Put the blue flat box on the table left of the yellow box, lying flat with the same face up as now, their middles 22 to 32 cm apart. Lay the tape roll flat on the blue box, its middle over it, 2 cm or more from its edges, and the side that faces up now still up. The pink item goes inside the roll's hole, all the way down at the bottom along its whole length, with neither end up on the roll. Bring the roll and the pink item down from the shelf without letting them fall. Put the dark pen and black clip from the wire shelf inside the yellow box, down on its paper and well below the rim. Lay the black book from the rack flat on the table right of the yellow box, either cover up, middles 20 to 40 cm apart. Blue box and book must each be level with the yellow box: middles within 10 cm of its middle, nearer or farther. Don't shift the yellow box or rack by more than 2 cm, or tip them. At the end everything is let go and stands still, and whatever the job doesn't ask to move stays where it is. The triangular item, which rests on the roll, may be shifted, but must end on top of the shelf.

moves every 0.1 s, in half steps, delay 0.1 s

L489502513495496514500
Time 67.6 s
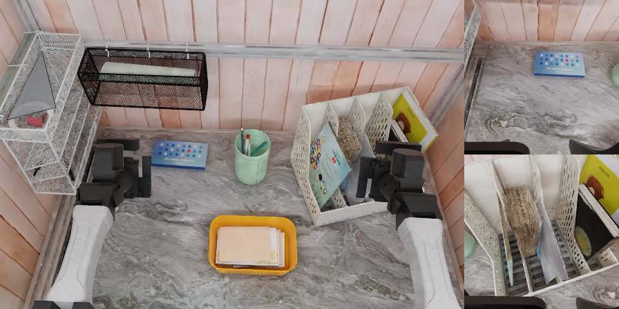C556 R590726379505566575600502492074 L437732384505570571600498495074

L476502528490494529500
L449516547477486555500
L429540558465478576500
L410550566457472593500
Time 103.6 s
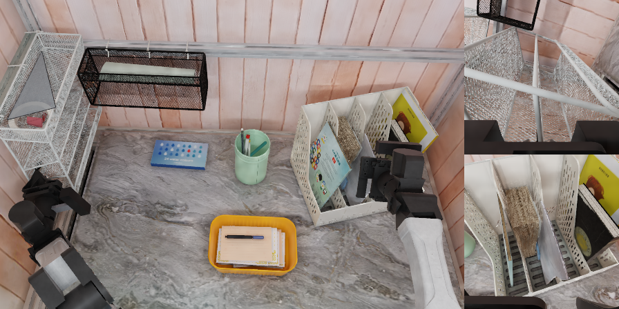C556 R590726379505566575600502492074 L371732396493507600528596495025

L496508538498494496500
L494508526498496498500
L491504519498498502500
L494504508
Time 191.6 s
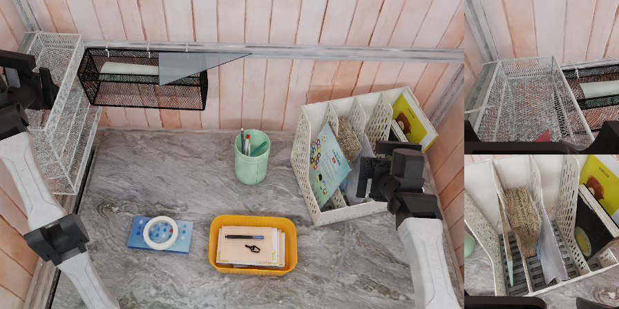C556 R590726379505566575600502492074 L387687428514530594598507483048

L498506500
L498506500
L498504498
L498504498
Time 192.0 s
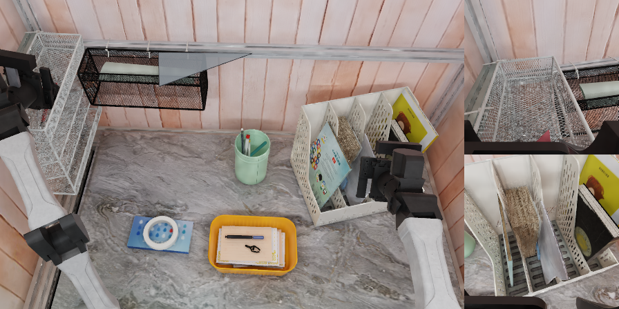C556 R590726379505566575600502492074 L387687429514529594598508483048

L498504498
L498504498
L498504498
L498504498
L500504498
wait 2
L500502498498500498460
L500502498498500498460
L504502500498502496466
L504502502500502496469
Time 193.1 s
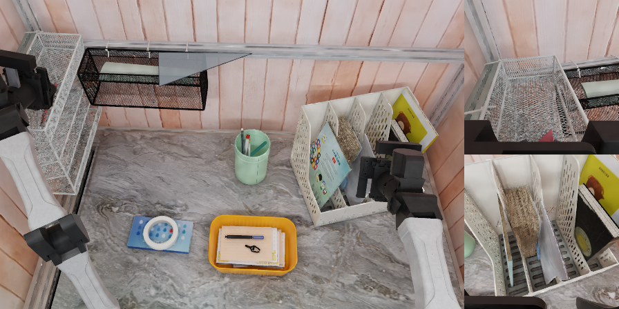C556 R590726379505566575600502492074 L386687428513530594598509484031

L502502504500502496469
L502502504500502496469
L502502504
L504502504
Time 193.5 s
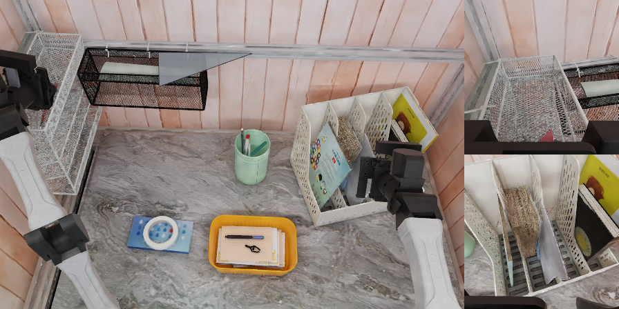C556 R590726379505566575600502492074 L387687428513531594598508483031

L504502504
L504502504
hold
hold
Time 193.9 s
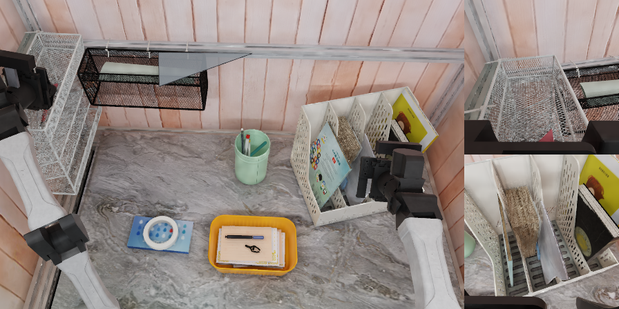C556 R590726379505566575600502492074 L387687428514530594598507483031

hold
hold
hold
L500496498502500498490
L500490496504500498490
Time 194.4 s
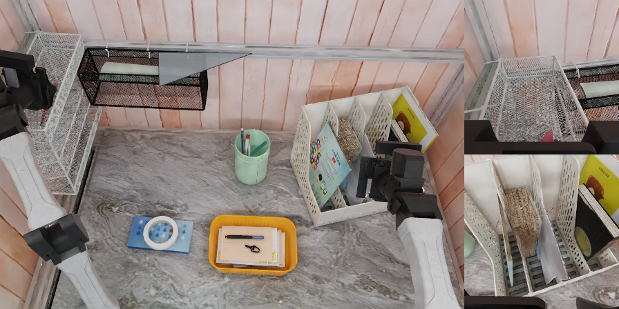C556 R590726379505566575600502492074 L387687428514530594598506483031

L500476494508500498490
L498460492514498497490
L497440488520498499490
L501420478524498499490
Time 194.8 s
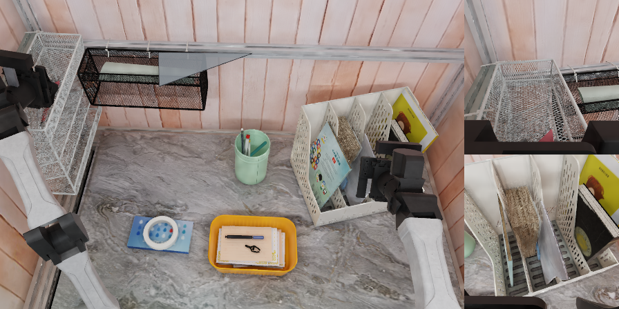C556 R590726379505566575600502492074 L387686431517526595598503481031

L502400466528496500490
L503382456530494502490
L509382453528494504490
L515380453529494508490
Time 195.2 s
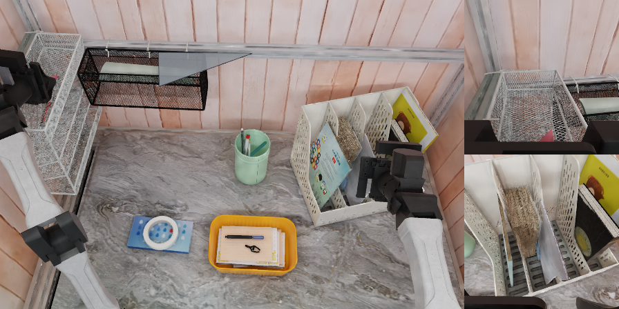C556 R590726379505566575600502492074 L386683432518518597598498482031

L513392455527494512490
L511406455521494513490
L511420457517494511490
L508424459515494511490
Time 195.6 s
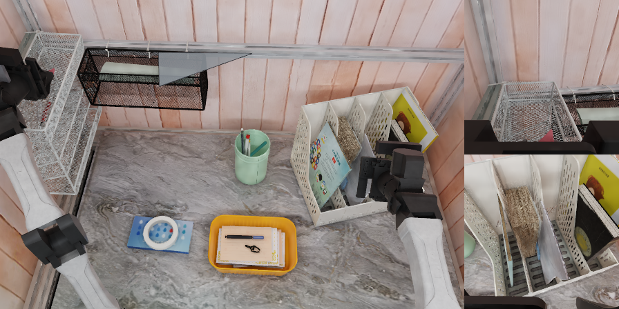C556 R590726379505566575600502492074 L387678432518514597598499482031

L508426459517494513490
L508422461517494513490
L508426461517494513490
L504440468513494511490
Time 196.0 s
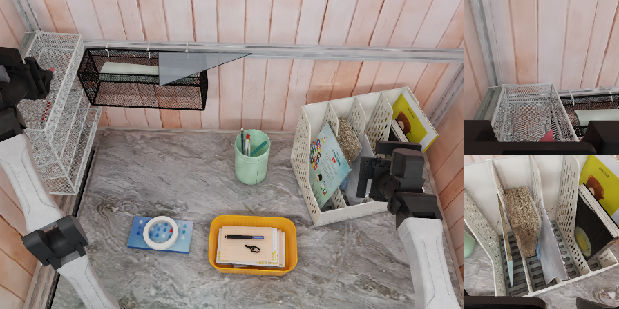C556 R590726379505566575600502492074 L388674429517511598598501482031

L499462480508496508490
L494492496
L490510507
L492512508
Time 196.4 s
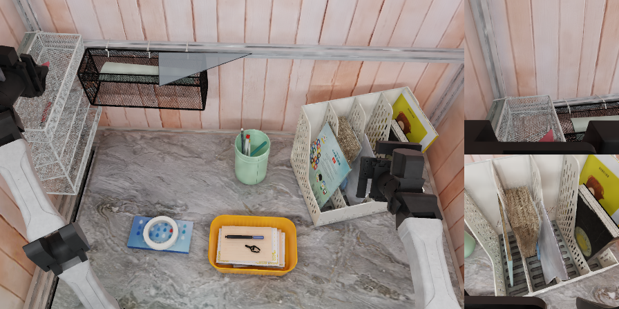C556 R590726379505566575600502492074 L389667426515507599599505484031

L494514508
L494514508
L494514508
L496514508
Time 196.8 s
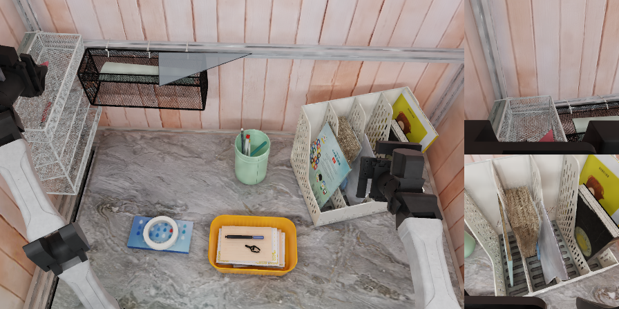C556 R590726379505566575600502492074 L389667426515507599599506485031

L496514508
L496514508
L496514506
L498512506
L500506502
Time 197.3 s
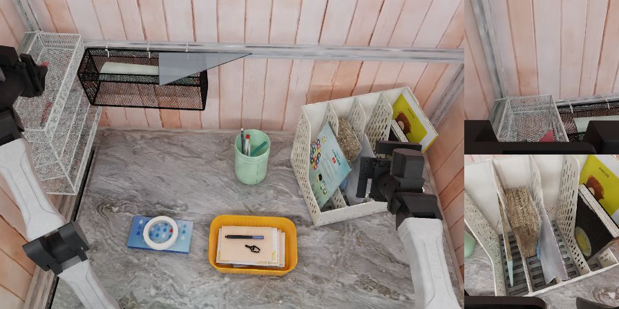C556 R590726379505566575600502492074 L388668427515507599599505485031

hold
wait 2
L517502491496498498490
L533500480492494498490
L561490444486488497490
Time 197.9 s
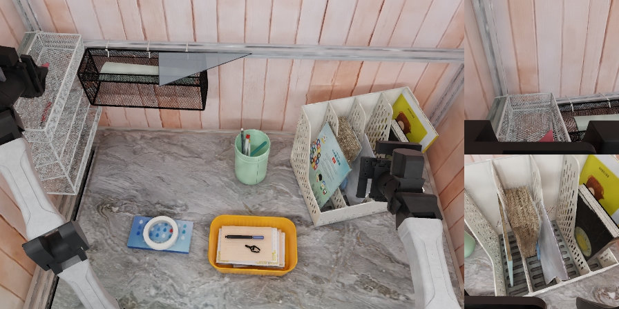C556 R590726379505566575600502492074 L388675427513515598599500487031

L591456408488484499490
L613434381494488504490
L622434370496492506490
L641484375494510504490
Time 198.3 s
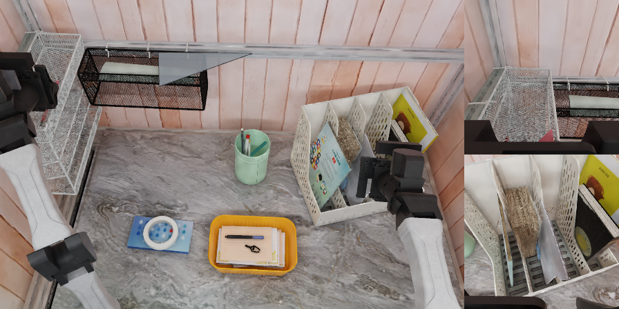C556 R590726379505566575600502492074 L402675411505527596600499495031

L644526389494522506490
L612572403492520508490
L601600416489522509490
L592616426485530509490
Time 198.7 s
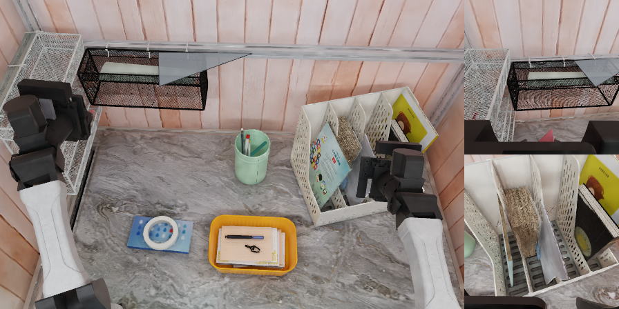C556 R590726379505566575600502492074 L420687397516534593599499483031

L582618433487536513490
L549630447487542519490
L528644458485550521490
L518658463485558519490
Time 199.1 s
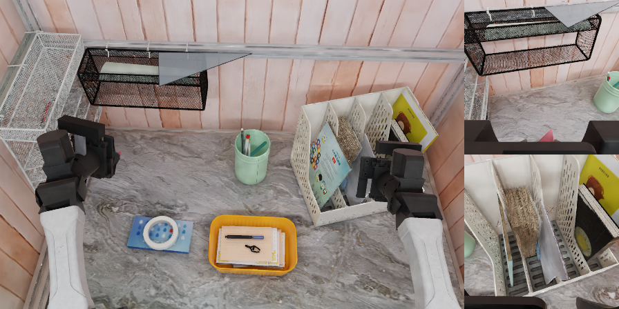C556 R590726379505566575600502492074 L429717387532550580593501463031

L516668461487562517490
L527664448494568508490
L534658438500570502490
L544636427512566493490
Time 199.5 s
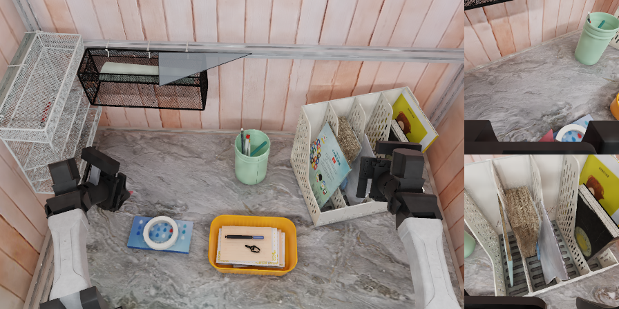C556 R590726379505566575600502492074 L430745378549560563580496441031

L552620425521564489490
L549578441525550486490
L542540459527538488490
L525502486528524492490
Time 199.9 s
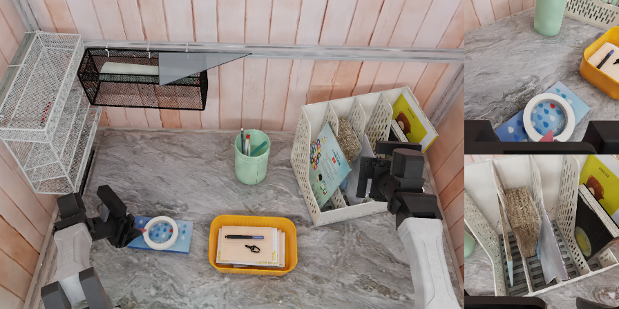C556 R590726379505566575600502492074 L437764364569553549562492422031

L514488499522514497490
L508484506516508499490
L506486504510504499490
L504488502508502500490
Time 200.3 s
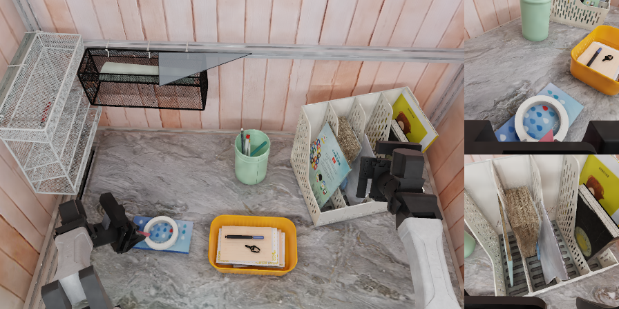C556 R590726379505566575600502492074 L438764365572550549558496419031

L504490502506502500490
L502490502506502500490
L502490502
L500492502
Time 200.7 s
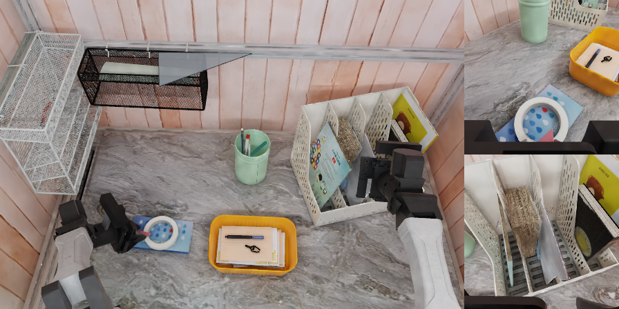C556 R590726379505566575600502492074 L438763365572548550558497418031

L500496502
hold
hold
L510510505496498502490
L521520511494498502490
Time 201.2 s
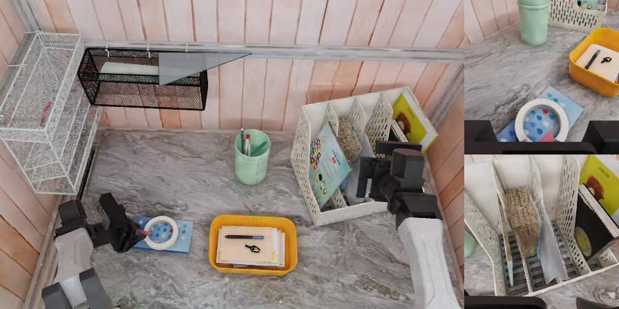C556 R590726379505566575600502492074 L438763367572547551557502418031

L541538516490498501490
L555552519486496499490
L555560515480492495490
L551568509474490494490
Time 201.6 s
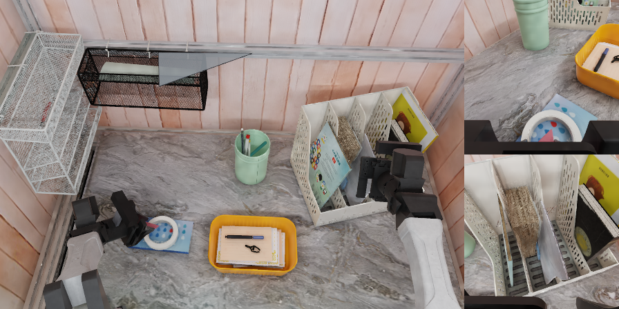C556 R590726379505566575600502492074 L445766373572545553555509417031

L532572498472488494490
L519566491474490496490
L511556487478490497490
L513546489484494499490
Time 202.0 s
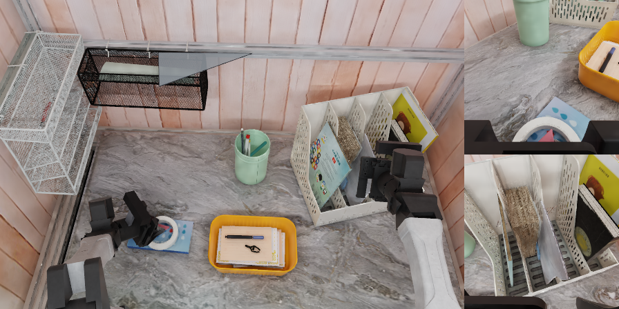C556 R590726379505566575600502492074 L449774374571547552558503418031

L510534491488496499490
L508526492490498497490
L506520492492498496490
L506518492490498499490
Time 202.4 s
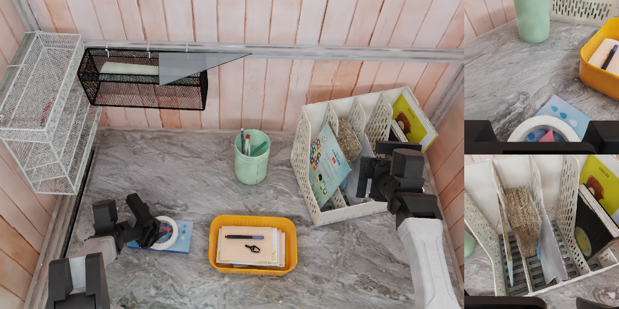C556 R590726379505566575600502492074 L450776374571547552558503419031

L505518490490498497490
L504516492490498499490
L506516492490500499490
L504514492492500498490
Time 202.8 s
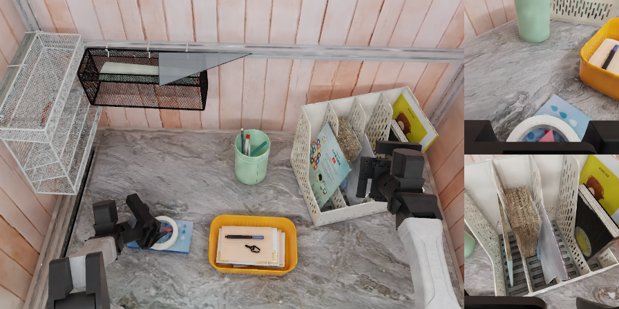C556 R590726379505566575600502492074 L450777373571547552558501419031

L502510494494500498490
L502504498
hold
hold
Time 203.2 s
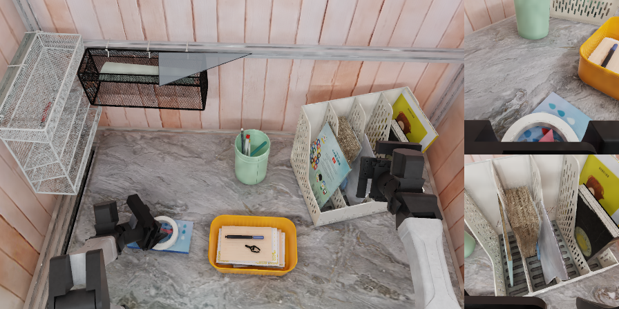C556 R590726379505566575600502492074 L451778372572548551558498419031

hold
hold
L500500500500500502514
L500500500500500502512
L498498502502500502511
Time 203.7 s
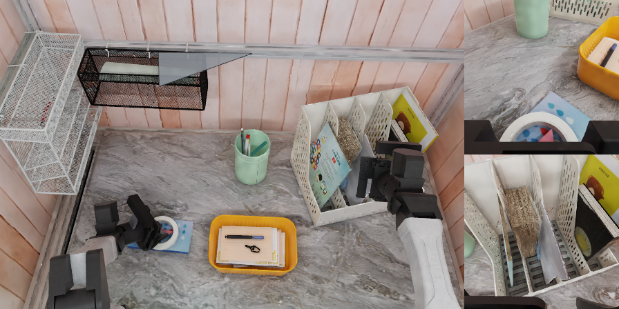C556 R590726379505566575600502492074 L451778372572548550558498419045

L498498504
L498498502
L498498502
hold
L497480514508500502500
L494462526514500501500
L489444523516502501500
L485428521516502499500
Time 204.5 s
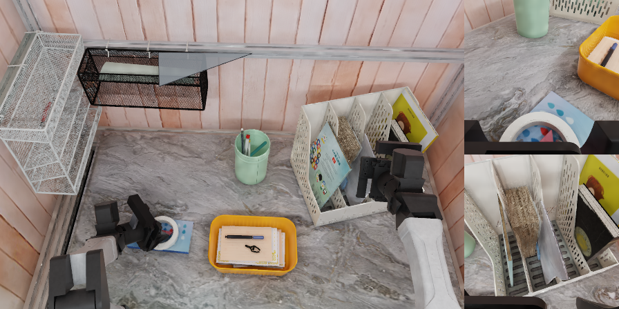C556 R590726379505566575600502492074 L451777372572549550558497419041

L485410519518504501500
L483402517518502501500
L489430509512502501500
L494464500504500500500
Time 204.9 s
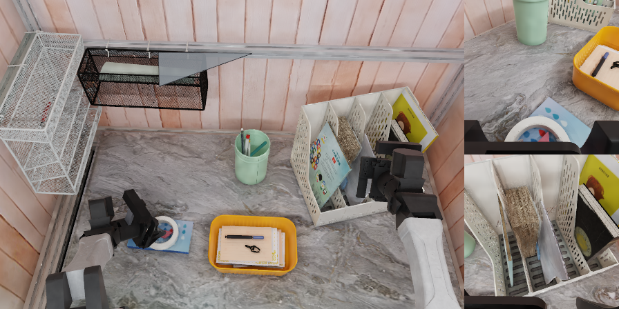C556 R590726379505566575600502492074 L450768371572548550558498419041

L496484500
L494484506
L494482508
L494482508506500500500
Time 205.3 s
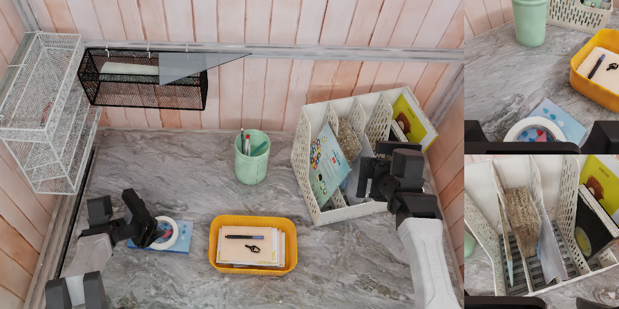C556 R590726379505566575600502492074 L450768370572549549558496419041

L494482508
L495480510506500502500
L495480512508500502500
L495482512508500502500
L496488508
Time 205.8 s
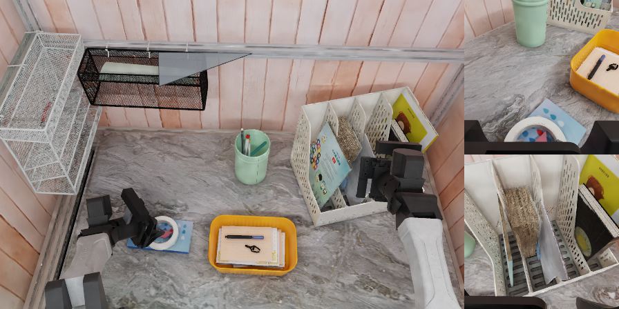C556 R590726379505566575600502492074 L449766370572549550558497419041

L498492504
L500494502
L500496502
hold
